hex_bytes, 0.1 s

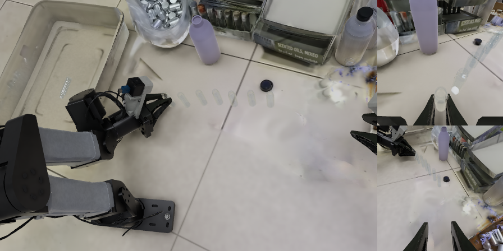R 151 541 162, -66 51 56, 65 1 76, 33. L -235 654 302, 72 39 57, 63 -2 -78, 16. Camera 696, -25 91 32, 97 26 0

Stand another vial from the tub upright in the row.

800800800800800800A4D7FC805800800800800FC5
